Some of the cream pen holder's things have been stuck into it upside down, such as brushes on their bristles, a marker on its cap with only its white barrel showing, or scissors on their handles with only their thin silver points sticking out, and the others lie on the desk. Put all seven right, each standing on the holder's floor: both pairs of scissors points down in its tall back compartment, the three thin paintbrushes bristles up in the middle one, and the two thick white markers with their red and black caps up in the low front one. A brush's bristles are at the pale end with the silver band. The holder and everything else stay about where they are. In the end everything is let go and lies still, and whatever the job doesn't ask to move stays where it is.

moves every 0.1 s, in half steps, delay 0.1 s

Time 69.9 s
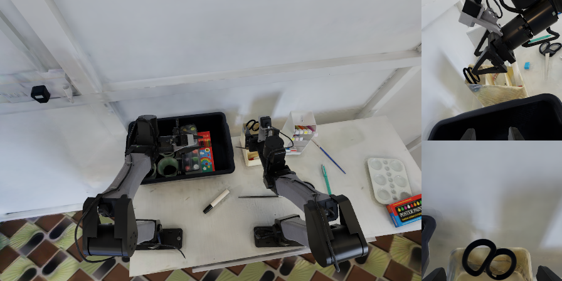C561 R542685370488525596599496514077 L490673345596521519510539408029

R501516446482470452500
R498524444481468451500
R494524443481464451500
R491518444484462453500
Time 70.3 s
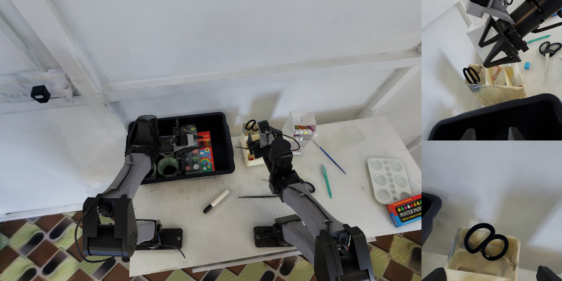C561 R543683363483532593594477525077 L490673345596521519510539408029

R488518447484460454460
R481514449486458455460
R474516458486456459473
R468514464489454463494
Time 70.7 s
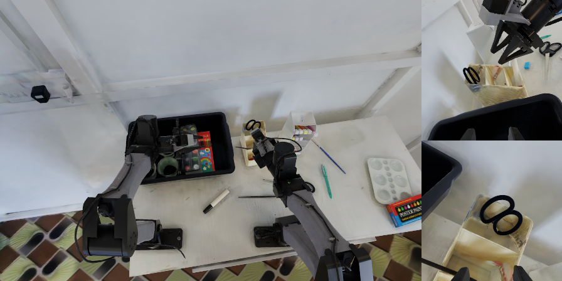C561 R542688355477544587582461542037 L490673345596521519510539408029

R465512473496450467500
R463508479501450473500
R468500487502460482500
R470498490503466484500
